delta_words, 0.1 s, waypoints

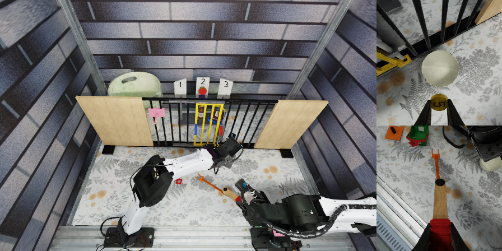R 203 696 215, -39 77 50, 75 -5 66, 23. L 188 774 454, 32 78 53, 86 0 -51, 20. Camera 886, 1 77 64, 100 -1 0

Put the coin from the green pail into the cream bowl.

R near 1 tipright 1 close 23 L down 8 away 4 tipaway 1 ccw 1 tipleft 1 close 20
